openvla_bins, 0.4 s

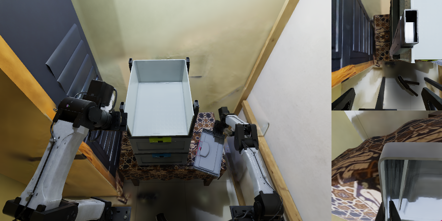R 355 159 1245, -17 47 87, -34 80 -50, 8. L -207 52 658, -1 20 98, 100 -1 1, 95. Camera 1103, -1 -62 -78

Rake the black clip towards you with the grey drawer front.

128 121 120 128 128 128 0 128 128 128 128 128 128 255
